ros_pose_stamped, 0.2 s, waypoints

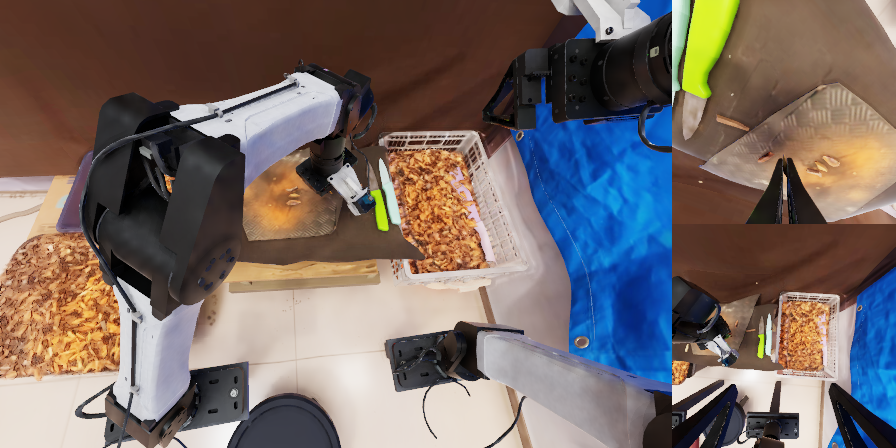R 274 -269 331, 49 2 -87, 3 -100 -1, 95. L 356 -50 56, 5 -4 -100, -57 82 -6, 6. Camera 60 8 549, 39 -12 -91, -14 -99 7
right_pose: {position: {x: 0.2739, y: -0.2689, z: 0.3310}, orientation: {x: -0.967, y: -0.012, z: -0.254, w: 0.008}}
right_gripper: {position: 0.0946}
left_pose: {position: {x: 0.3559, y: -0.0503, z: 0.0558}, orientation: {x: -0.297, y: 0.954, z: -0.027, w: 0.020}}
left_gripper: {position: 0.0059}

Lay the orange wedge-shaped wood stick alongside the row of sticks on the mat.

right_pose: {position: {x: 0.2739, y: -0.2688, z: 0.3310}, orientation: {x: -0.967, y: -0.012, z: -0.255, w: 0.008}}
left_pose: {position: {x: 0.3813, y: -0.0200, z: 0.0826}, orientation: {x: -0.484, y: 0.873, z: -0.052, w: 0.027}}
left_gripper: {position: 0.0011}
